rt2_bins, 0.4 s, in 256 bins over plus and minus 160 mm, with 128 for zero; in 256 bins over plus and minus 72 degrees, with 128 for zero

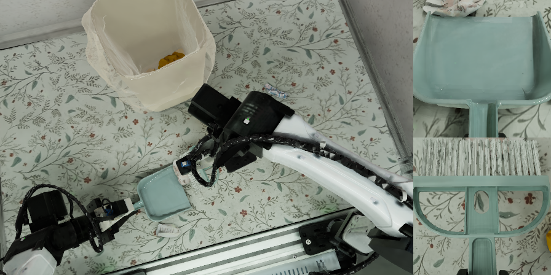R 261 -51 140, -3 15 -99, 98 21 0, 18. L 190 206 38, 14 -74 -66, -98 -20 3, 16. Camera 180 12 741, 20 -6 -98, -24 -97 1

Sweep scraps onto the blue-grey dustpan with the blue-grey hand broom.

0 132 46 132 125 127 120 255 148 70 128 128 129 118 255
